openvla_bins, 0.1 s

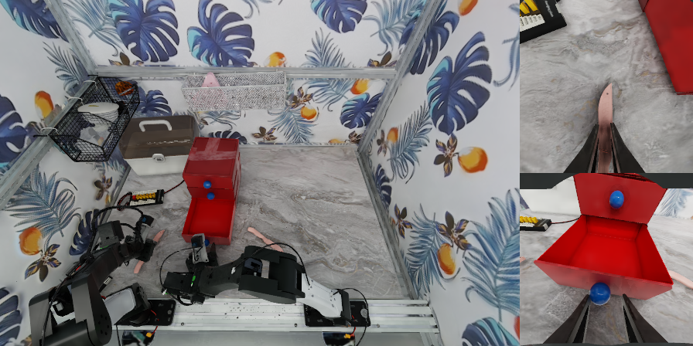R -189 266 847, -4 -46 89, 99 -12 -2, 43. L -401 264 878, 17 10 98, 96 23 -19, 18. Camera 872, 0 -63 -78

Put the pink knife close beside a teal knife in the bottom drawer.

138 123 123 123 124 120 120 131 118 124 128 133 135 0
